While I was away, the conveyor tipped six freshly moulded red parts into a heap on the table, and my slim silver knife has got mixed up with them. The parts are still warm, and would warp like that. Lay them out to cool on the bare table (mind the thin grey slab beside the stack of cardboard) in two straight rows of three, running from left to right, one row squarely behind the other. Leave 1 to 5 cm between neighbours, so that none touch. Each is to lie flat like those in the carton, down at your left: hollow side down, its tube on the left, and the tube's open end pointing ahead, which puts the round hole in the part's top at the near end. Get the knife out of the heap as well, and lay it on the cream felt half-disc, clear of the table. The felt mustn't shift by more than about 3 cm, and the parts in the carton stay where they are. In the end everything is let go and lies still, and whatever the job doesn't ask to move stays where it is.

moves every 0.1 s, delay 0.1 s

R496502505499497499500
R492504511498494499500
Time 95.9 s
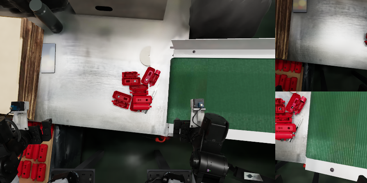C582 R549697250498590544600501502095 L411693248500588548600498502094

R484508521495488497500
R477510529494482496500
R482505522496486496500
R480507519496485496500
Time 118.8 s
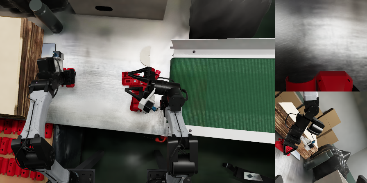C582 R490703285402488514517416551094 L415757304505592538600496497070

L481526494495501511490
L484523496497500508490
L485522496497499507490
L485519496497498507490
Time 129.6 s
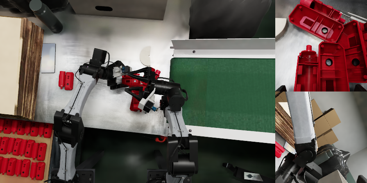C582 R490703285402488514517415551094 L488764301574567498503493400085

L501511499
L500510499
L500510499
L500509499
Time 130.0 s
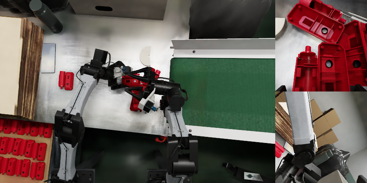C582 R490703285402488514517415551094 L489765301574567497503493400085

L500508500
L500506500
L500502500
hold
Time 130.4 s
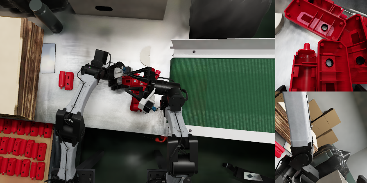C582 R490703285402488514517415551094 L489767301574567496503492400085

hold
L500499500500500500477
L500499500500500500477
L500499500500500500488
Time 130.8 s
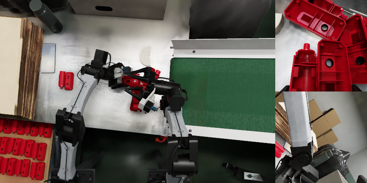C582 R490703285402488514517415551094 L489767301574567496503491400073

L500499500500500500491
L500499500500500500491
L500499500500500500491
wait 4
L497489501
L495478502
L491465502499499499490
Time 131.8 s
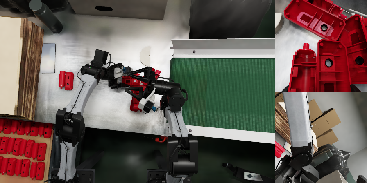C582 R490703285402488514517415551094 L489766301574567496503490401071

L489455501499498499490
L487458500
L485457501495493498490
L485453504492487496490
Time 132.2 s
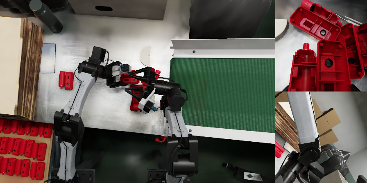C582 R490703285402488514517415551094 L487760301574567495505487401071

L485451505488483495490
L485449507487480494490
L486449507486479493490
L487452507485479493490
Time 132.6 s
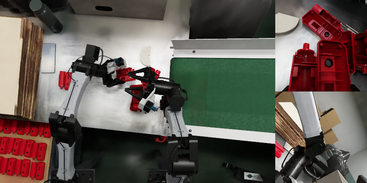C582 R490703285402488514517415551094 L482754302577564497519473406071

L487455506484479493490
L487457506484479493490
R498501504501501501500 L486457506484479492490
R495501508 L486455506485479492490
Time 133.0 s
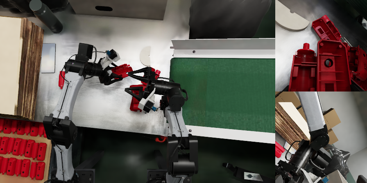C582 R490703285402488514517415551094 L479748304580560501536454419071

R489503515502502502500 L486454507485480491490
R485504521502503503500 L486453507486480491490
R478508527502504504500 L486454506486480491490
R472511530502505504500 L485455505485481491490
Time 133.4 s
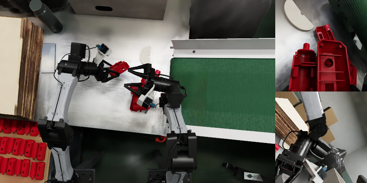C582 R488704291403485517521415547094 L474741305583555507548435442071

R470512531502505504500 L485454504485481491490
R471513530502506504500 L485455504485482490490
R475512527502506503500 L485455503485482490490
R478511522502506503500 L485454503485482490490
